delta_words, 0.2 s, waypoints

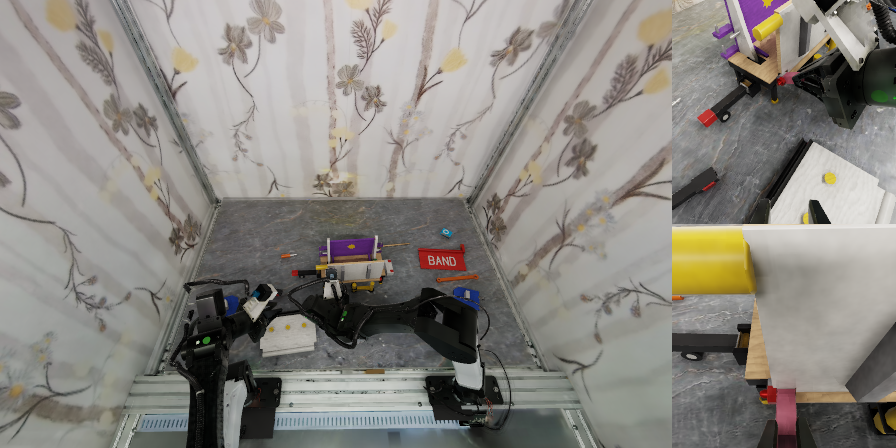R -7 821 408, -8 51 86, 100 0 9, 11. L -161 740 305, 64 52 56, 66 1 -75, 22. Camera 893, 1 77 64, 100 -1 0

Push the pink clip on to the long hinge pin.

R left 1 away 1 tipaway 0 close 11 L tipaway 0 close 1
